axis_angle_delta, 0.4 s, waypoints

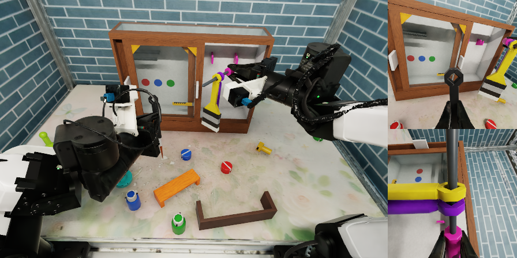R 337 -109 300, 64 77 -1, 3 -2 100, 18. L 229 74 233, 94 -33 -6, -31 -93 20, 10. Camera -118 -12 522, 74 -2 -68, 1 -100 3

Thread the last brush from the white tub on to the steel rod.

right position: 0.0 0.0 0.0; gripper: 0.4
left position: -1.4 -5.7 3.5; rotation: 0.11 -0.66 -0.74 20.1; gripper: 0.0
